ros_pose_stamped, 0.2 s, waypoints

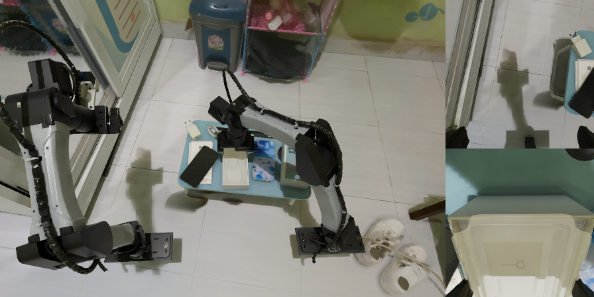R 305 -15 277, 0 0 -100, -4 -100 0, 84. L 272 352 520, 49 0 -87, 0 -100 0, 93. Camera -115 42 1061, 48 -1 -87, -3 -100 0
right_pose: {position: {x: 0.3051, y: -0.0148, z: 0.2767}, orientation: {x: -1.000, y: 0.019, z: 0.002, w: 0.002}}
right_gripper: {position: 0.0840}
left_pose: {position: {x: 0.2720, y: 0.3525, z: 0.5204}, orientation: {x: -0.968, y: 0.002, z: -0.251, w: 0.001}}
left_gripper: {position: 0.0932}

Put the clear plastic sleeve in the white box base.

right_pose: {position: {x: 0.3054, y: -0.0144, z: 0.2768}, orientation: {x: -1.000, y: 0.019, z: -0.002, w: 0.002}}
right_gripper: {position: 0.0932}
left_pose: {position: {x: 0.2813, y: 0.3321, z: 0.5004}, orientation: {x: -0.968, y: 0.002, z: -0.251, w: 0.001}}
left_gripper: {position: 0.0562}
